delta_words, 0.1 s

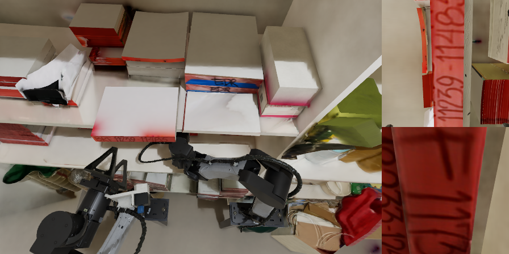R -33 658 411, -3 2 100, -5 -100 2, 35. L -175 479 174, 28 1 96, 0 100 -1, 82. Camera 887, 1 87 48, 100 -1 0

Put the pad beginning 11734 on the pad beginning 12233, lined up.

R left 7 down 2 away 3 ccw 1 tipleft 1 close 35 L right 0 tipaway 0 open 1
